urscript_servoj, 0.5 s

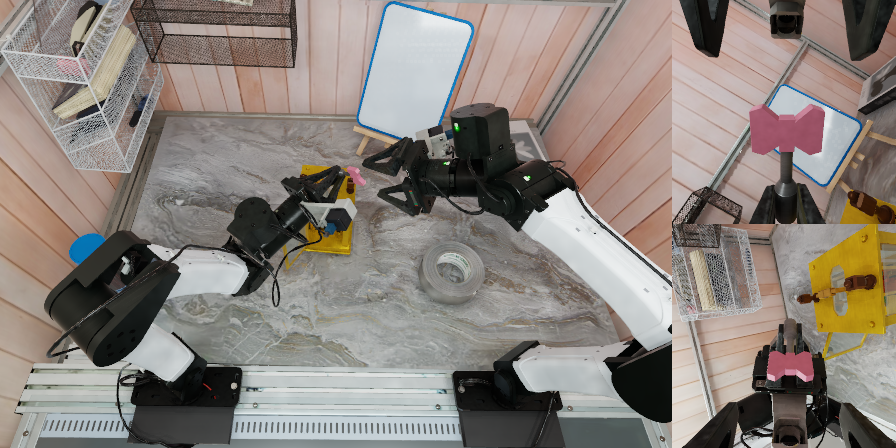R joints 32 73 72 -32 -28 72, 278 -37 315, 37 79 -48, -20 -44 -88, 64. L joints -37 86 29 69 8 60, 322 29 268, 69 -69 20, -22 -47 -86, 13. Camera -151 41 839, 54 -2 -84, 1 -100 2
servoj([0.5540, 1.2715, 1.2506, -0.5556, -0.4949, 1.2517]) # right
rq_move(80) # right
servoj([-0.6525, 1.5017, 0.5112, 1.1996, 0.1321, 1.0405]) # left
rq_move(218) # left

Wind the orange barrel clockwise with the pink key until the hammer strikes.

servoj([0.6135, 1.3782, 1.2455, -0.4307, -0.4397, 1.2977]) # right
servoj([-0.6539, 1.5017, 0.5117, 1.1918, 0.1303, 1.0356]) # left
rq_move(255) # left
